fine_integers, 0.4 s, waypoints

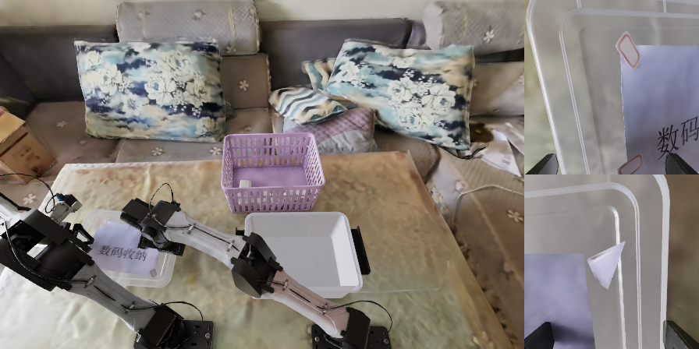R 232 306 41, 15 26 -95, -7 -96 -27, 79. L 219 539 92, 23 -33 -92, -12 -94 31, 79. Camera -101 -4 819, 62 2 -78, 3 -100 0
23192,30605,4082,-28583,1244,-2066,7948,21879,53859,9246,27937,-1122,3476,7865

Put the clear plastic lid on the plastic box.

21214,31391,12474,-27064,693,-2129,7792,21471,49418,12204,27419,-870,3753,7838
